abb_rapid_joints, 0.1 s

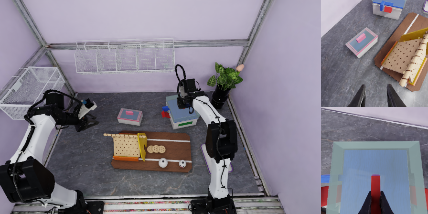R joints 11 118 102 -39 -1 -2, 526 -203 133, 57 13 -81, 22 -98 0, 12. L joints 12 88 82 -61 43 61, 350 254 222, 40 -62 -68, -85 -53 -2, 31. Camera -118 -63 881, 64 -1 -77, -2 -100 -1
T_ROB_R: MoveAbsJ [11.0,117.7,102.1,-38.9,-0.9,-2.2], vmax, fine, tool0;
T_ROB_R: g_MoveTo 12.0;
T_ROB_L: MoveAbsJ [11.6,88.0,81.7,-61.1,43.1,60.6], vmax, fine, tool0;
T_ROB_L: g_MoveTo 30.7;

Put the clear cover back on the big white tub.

T_ROB_R: MoveAbsJ [11.0,117.7,101.7,-38.5,-1.1,-2.2], vmax, fine, tool0;
T_ROB_R: g_MoveTo 0.0;
T_ROB_L: g_MoveTo 31.9;
